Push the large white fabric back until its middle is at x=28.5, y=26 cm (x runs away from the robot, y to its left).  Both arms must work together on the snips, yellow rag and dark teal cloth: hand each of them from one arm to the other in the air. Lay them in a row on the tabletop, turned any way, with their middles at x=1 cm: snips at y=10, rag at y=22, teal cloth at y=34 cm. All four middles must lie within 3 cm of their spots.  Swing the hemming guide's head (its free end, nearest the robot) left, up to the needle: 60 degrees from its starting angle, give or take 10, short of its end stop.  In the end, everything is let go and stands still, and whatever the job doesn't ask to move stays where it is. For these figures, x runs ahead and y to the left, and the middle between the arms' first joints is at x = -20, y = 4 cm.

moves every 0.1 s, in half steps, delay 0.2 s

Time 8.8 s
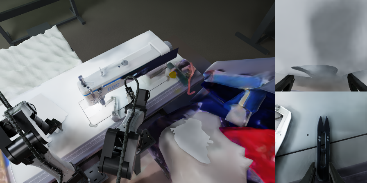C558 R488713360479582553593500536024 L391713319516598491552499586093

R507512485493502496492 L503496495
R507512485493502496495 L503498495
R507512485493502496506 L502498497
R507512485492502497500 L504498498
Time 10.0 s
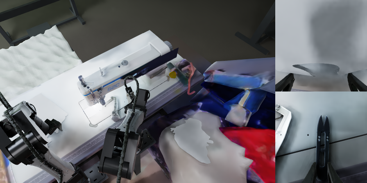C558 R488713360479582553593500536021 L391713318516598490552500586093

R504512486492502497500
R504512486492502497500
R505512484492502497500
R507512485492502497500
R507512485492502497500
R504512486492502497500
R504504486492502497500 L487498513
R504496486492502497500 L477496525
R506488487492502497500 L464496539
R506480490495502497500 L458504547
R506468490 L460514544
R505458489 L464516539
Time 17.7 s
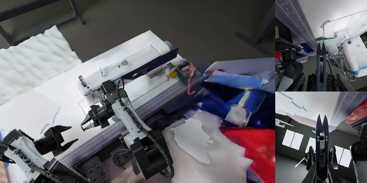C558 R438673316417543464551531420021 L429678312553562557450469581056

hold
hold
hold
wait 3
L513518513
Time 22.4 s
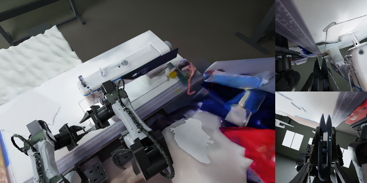C558 R438673316417544464551530420045 L437688320554563557449471581024

R524492511502500497500 L471494489501502506500
R546486520503500495500 L445494475502502508500
R558498528510504480500 L442498475500510522500
R562518514516500467500 L462506478500526533500
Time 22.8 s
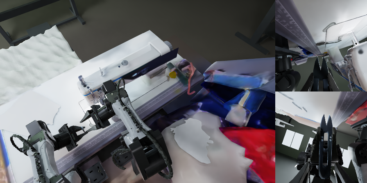C558 R440672320416544467548532418045 L433687319551563559447469579024

R567532514525498461500 L486514484496534543500
R570536532527504461500 L486516491496532547500
R558530532523504467500 L487516494494524539500
R558528535523504472500 L482516498494520539500
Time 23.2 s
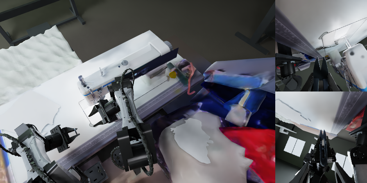C558 R448675326421557477547534419045 L429688317548570553461463584024

R563524542522504476500 L475514503496518540500
R568522553526508478500 L473514504498518541500
R573520549526504478500 L470512507499516542500
R577520542526500478500 L471512508499516542500
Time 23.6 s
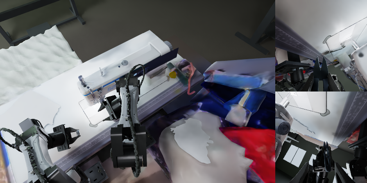C558 R456678333425565489545539420045 L429690317544576547474460588024

R582518543527498477500 L470512510498518544500
R560514524519494481500 L471508508499512535500
R559514526519494481500 L469508508499512535500
R564514534522494481500 L469506508500512538500
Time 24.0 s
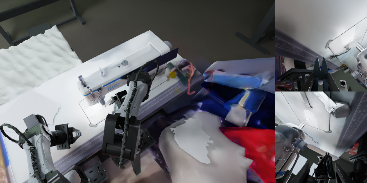C558 R467681342430571503543546422045 L428692317536583543488459590024

R576514548526498478500 L469506511500516540500
R558512539521496482500 L472504511502512534500
R557512541522494483500 L469504511501512536500
R560512548525494483500 L469506511500512538500
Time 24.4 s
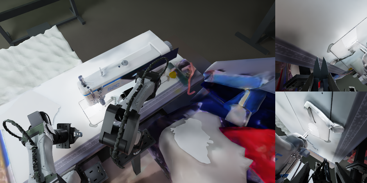C558 R476682348434574512545551427045 L427694318529587539500459591024

R573512561529498481500 L469508511500516540500
R556510545522496483500 L470506510502510534500
R559510545522496481500 L469506508501510536500
R566512545523496479500 L469508508500512538500
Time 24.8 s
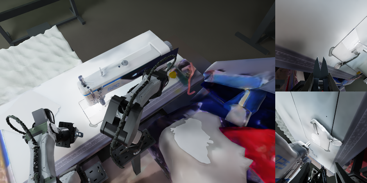C558 R485684356439576523548558435045 L425695319519591537513460591024

R583514553526498478500 L471512508499516539500
R565512539519496481500 L472512506500512533500
R568512538520496480500 L471514505499510535500
R573512537521496478500 L471514505500512538500
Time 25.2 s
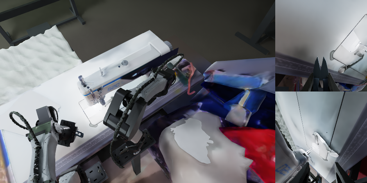C558 R493686362443576530551562440045 L424695320512592536523462589024

R589514542523496475500 L470512507500514540500
R570512532518496479500 L470510507500510533500
R572514529518496476500 L469508508501510536500
R578514526518496476500 L469508508500512538500
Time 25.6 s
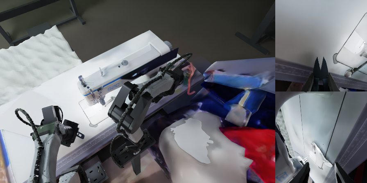C558 R503688368449577539556564447045 L423697320503594535534466588024

R595518530520498472500 L470512510500514540500
R577514525515498476500 L470508507502510534500
R574514526513494475500 L469506508501510536500
R580514527514492474500 L466504512501512539500
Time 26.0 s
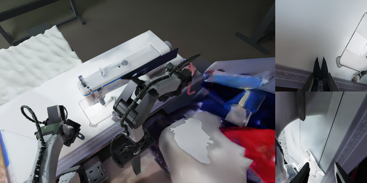C558 R514690371455577546561564453045 L422699321495594534545472585024

R596518532517492470500 L468506513502514542500
R576516522512494477500 L469504508502510534500
R572512529513492475495 L467504510502510537500
R574510540513488475495 L466502512503510540500
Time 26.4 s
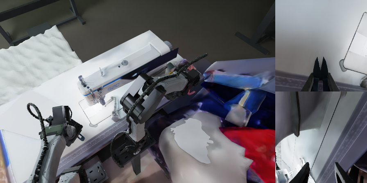C558 R524692375461577551568561460045 L421700321486593535554478581024

R587512550515486472492 L468504513504514543500
R568512538511490479495 L469500511504508535500
R561510541511486479492 L466500512502508537500
R560508550511482479492 L467500515504510538500
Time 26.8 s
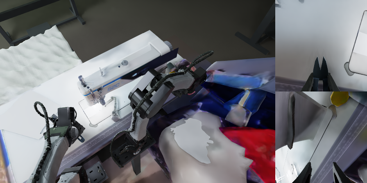C558 R536694382466576556577556470036 L419702322476591535563487576024

R571508567515480476492 L468506513504514543500
R552510549511484483492 L469504511504508535500
R544514550511482483492 L471514512503504528500
R541518559511480483492 L473526513504500524500
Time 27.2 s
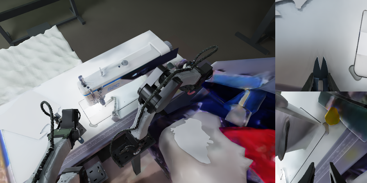C558 R544694389469576558583551478026 L418704322469588537569494572024

R545520574513476483492 L477542509504500519500
R533532583512476484492 L480540509505500518500
R520536584512478484493 L480528516509498515500
R502538575509484489495 L480508520510498514500
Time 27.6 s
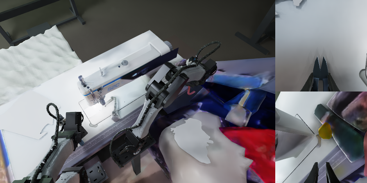C558 R553698399470575559589544491013 L417711321465587536571500570024

R493534567507490493495 L483498520510498514500
R495522544503494495495 L484494511509498513522
R502512527 L484496506504496512522
R506506516 L483496504501496513514
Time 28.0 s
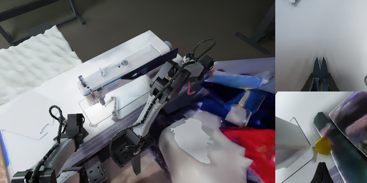C558 R552702408468574559591540499001 L417713323465585538572498570027

R508506510 L485496502501496513500
R506508509 L485496502502498511500
R506508509 L490496501503498507500
R505508508 L493498500
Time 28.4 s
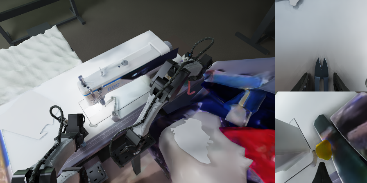C558 R552703410468574560592539500000 L415712324461584539571500570045

R502508504
R501506503 L499472497
L503444495
L524426496503498488496
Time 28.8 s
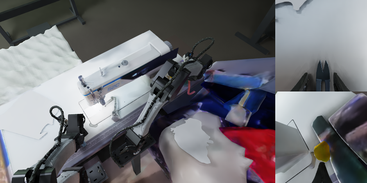C558 R552703411468574560592540500000 L415712324460583539571501571045

L541420502506496475500
L563456498506492461492
L575490493506490449493
L584510494506490442492
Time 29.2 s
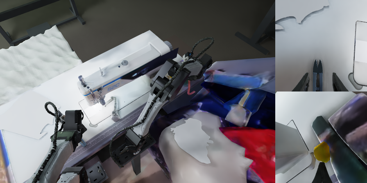C558 R552704411469574560592539499000 L417701326462581545571494570040

L586510503511488438492
L589506509514488438492
L591504510516488437492
L591506513517488435492
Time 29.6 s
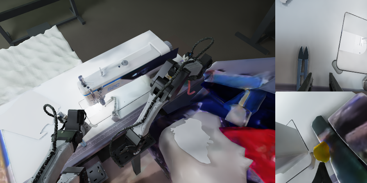C558 R552704411469574559592539499000 L429701327482586548564473572028

L592504516519486436492
L591500520519486436492
L588494523520488439492
L566490519515490450494
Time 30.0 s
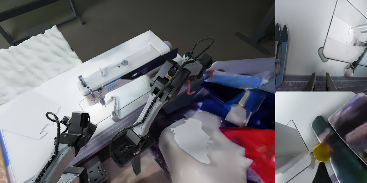C558 R552704411469574559592539499000 L439703327499584554552455572017

L559488519515490455495
L553486517514492459500
L552490514512494463500
L546488513510496466500
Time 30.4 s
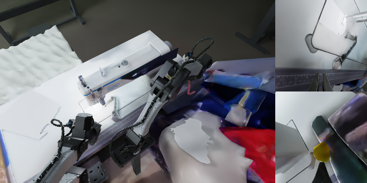C558 R552704411469574559592539499000 L448704330513579560537440571007

L539486513509496470500
L533488511507496474495
L532492509506498475495
L533494507506498475500
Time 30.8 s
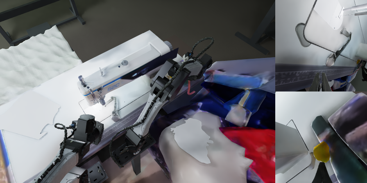C558 R552704411469574559592539499000 L452704331519575564529434569003

L535494505505500477500
L528494504503500481500
L521492504502502485500
L517494504501502487500
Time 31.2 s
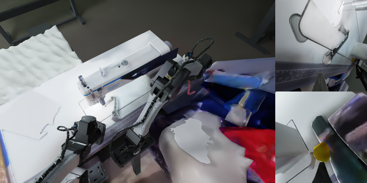C558 R552704411469574559592539499000 L455704332523571566523430567000

L514496500499502490500
L513498499499502490500
L513498499498502492500
L513498499498504492500
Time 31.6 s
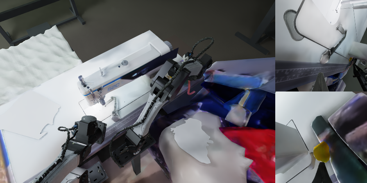C558 R552704411469574559592539499000 L456703332524570568520428567000

L508500498499502494500
L506498499
hold
hold
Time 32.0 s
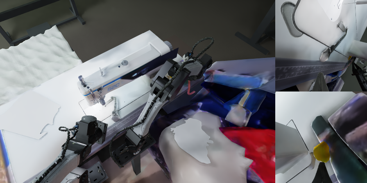C558 R552704411469574559592539499000 L457703332527569567519428567000

hold
R491504511 L518504516
R481508523 L533508533
R470514536 L551508554
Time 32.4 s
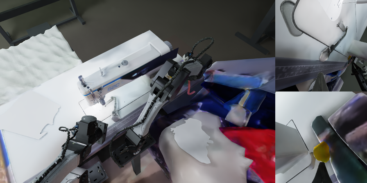C558 R552704411469574559592539499000 L458703332528569567518428567000

R467516541 L553498574504496500500
R470522540 L559482590513494499500
R475524536499506502500 L561472598518492497500
R484532525499506502500 L552486583515492498500
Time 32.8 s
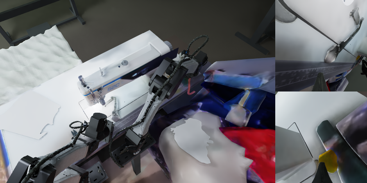C558 R547705417468574559592539502000 L467709337529574561523433571000

R490540515499506502500 L540500568513490499500
R497546505497506501500 L518512547511490498500
R498550499497506501500 L505520534510492499500
R498536499 L478512517512492500500
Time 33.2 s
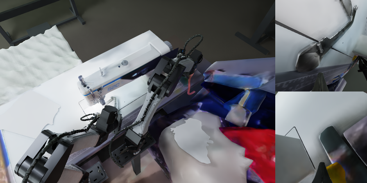C558 R545708421468573560592539502000 L474711345529572563522431569000

R498524499 L456506503511492505500
R499520487 L435502490510490506500
R501520477 L422498488508490510500
R501520458494502501500 L417498490507492512500
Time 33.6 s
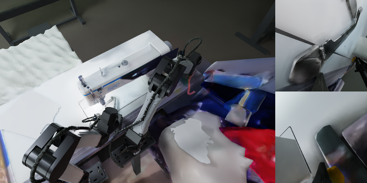C558 R545711422469573561592539501000 L473713346529569566519428567000

R503518440493502503500 L421498495507496512500
R500518415492502502500 L423498501509498513500
R503518395489504502500 L427498506509500513500
R502518385487504501500 L429496512508500514500
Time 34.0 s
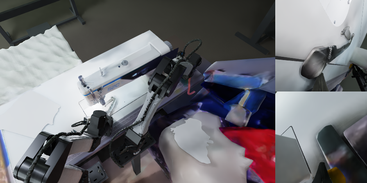C558 R545711419468570564592539504000 L458713345521568570516427566000

R497516385487504501500 L429496514506500513500
R493516391488502500500 L435496520506502513500
R488516395488502500500 L442496525507504512500
R489496424488500500500 L457496527507504512500
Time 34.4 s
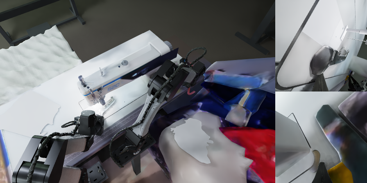C558 R546711405469570564592539502000 L446713347515567573515426565000

R488476448487500501500 L467496529506504509500
R491462466487502499507 L479496522505504508500
R496450473489504495507 L486496515503504507500
R502446482494504491507 L492496512501504506500
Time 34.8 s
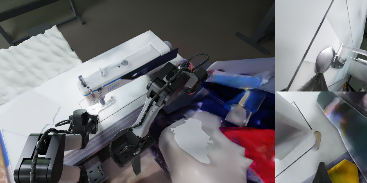C558 R545711398468572561591541501000 L441713349514566574517425564000

R510452485490510482517 L494496510501502506500
R513466480484516473517 L494496510
R513476475477522466528 L494496510
R510484473473524464519 L495498508
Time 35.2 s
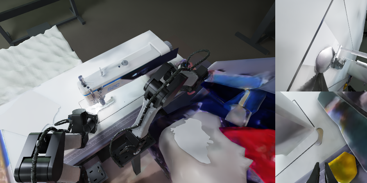C558 R546707395472577558593537497016 L440713349514565574518425563000

R511490479479520470510 L494500506
R518492476479522470518 L496502500
R522492473478524467518 L497502498
R518488476481522471510
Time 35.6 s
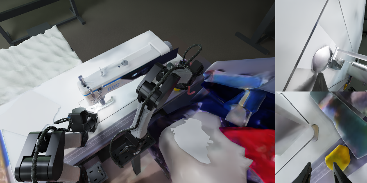C558 R546705393489587549597520486046 L440712351513565575520424562000

R517484480485520471510
R517482480487520473510
R513486483491516480506
R510484488495512485500
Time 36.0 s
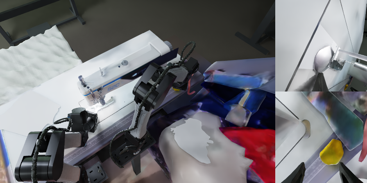C558 R547706391501591541597508479063 L440713351513566574520425563000

R510484492500510488500
R507482493503508492500
R503482495504506493500
R503482495504504493500
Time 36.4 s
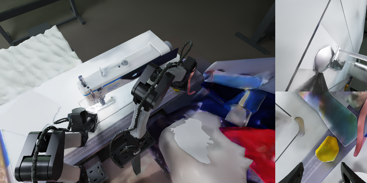C558 R548706390507593537597502475066 L440713351513566574520425563000

R502484497503504495500
R503488499
hold
hold
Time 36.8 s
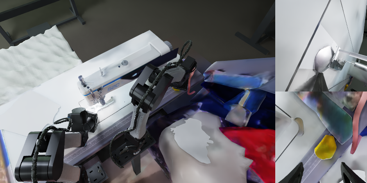C558 R549704389511592538596500472066 L440713351513566574520425563000

hold
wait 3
R505520503494496501500 L499490483
R511536509486492503500 L500478467
R511548509486492503500 L486462451
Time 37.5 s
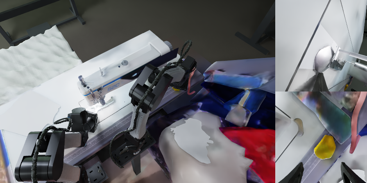C558 R549704389511592538596500472066 L440713350513566574520425563000

R511556509488492504500 L470462439
R503544502491494504500 L473484445488502500500
R505536503494496501500 L477496443484506499500
R506532506 L484502447479510499500
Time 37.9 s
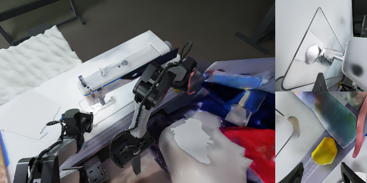C558 R550709390509594533597500474066 L434700347509559581518420557000

R506534506 L481490452485508498500
R503536502 L486478465489510498500
R500536500 L494482472492512497500
R499532497496496502495 L499490476492512497500
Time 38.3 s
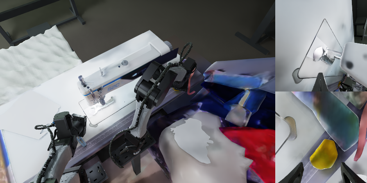C558 R551711391509594534597500474066 L429698341508563577517423561000

R498530496493496503495 L501492479492512497500
R496528495493496503492 L502490485494510498500
R496526495493498503492 L502486489498508499500
R498524496495498504492 L501484491498508499500
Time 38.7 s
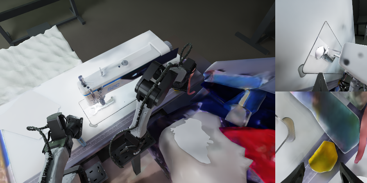C558 R551712391510593534597499474061 L427696337510565575518424563000

R498524496495498504492 L499484490501508498500
R498522496495498504492 L497484493501508498500
R499512497496498502492 L502488497501508498500
R499512497497498501492 L507490500501508498500
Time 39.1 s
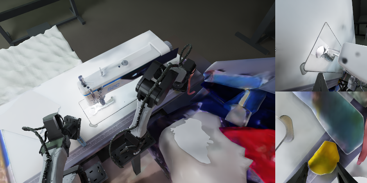C558 R551713391509594534597500475047 L425694336510565575518425563000

R499512494496500502492 L509492501501508498500
R499512494496500502492 L508492503501506498500
R500512493494500501492 L505492503
R500512493494500501495 L505490503
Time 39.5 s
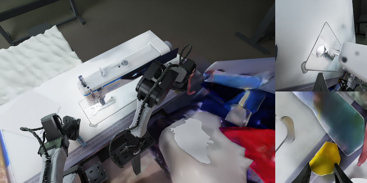C558 R551713391509594534597500476040 L425694335512566574518425564000

R498512492496500502495 L505492503
R497512493496500502506 L503496502
R497512493
R498512492
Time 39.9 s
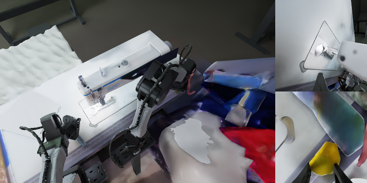C558 R551713391509594534597500476040 L426693335513565575519424563000

R498512492
R498512492
R498512492
R498512492
R498512492
R500500493 L497500501497502501506
R500488493 L497500501497504501506
R500476493499500502500 L496498502494506501507
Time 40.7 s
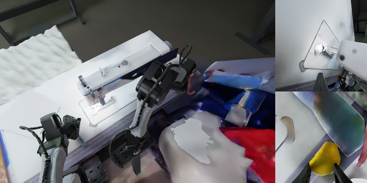C558 R551713391509594534597500476040 L426692336514565574520424563000

R501466491 L496498502493510500506
R495452490503502499500 L494496501491512499507
R489438488506504502500 L494496501492516497506
R468422480512508503500 L496496500492516497507
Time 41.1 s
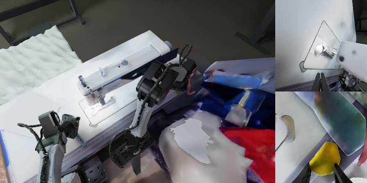C558 R550713391508594533597500477040 L425692336515567573521426564005

R452408472518514505500 L498498499492518495505
R439404469522516507500 L501498498493518496500
R431410470524516511500 L501498498494516494505
R426420472524516515500 L502496497494516494500
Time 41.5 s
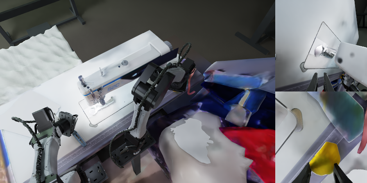C558 R546707386507594533596502474040 L422690338520569569524428565012

R419430467524516518500 L501496498495516492500
R437442476519512515500 L502498497497512493500
R435440480520510517500 L502498497495512492505
R430438479518510521500 L502498497495514492505
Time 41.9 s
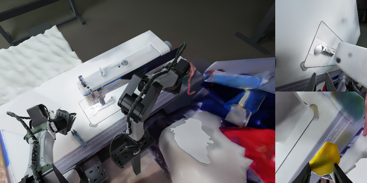C558 R536699380505592540594509468040 L421689338526570566527429565017

R417436471517510525500 L497494501496514491500
R430440477515508521500 L501496498498512492500
R427440480513506525500 L502496497498512492500
R421442478510504530500 L501496498499512490500
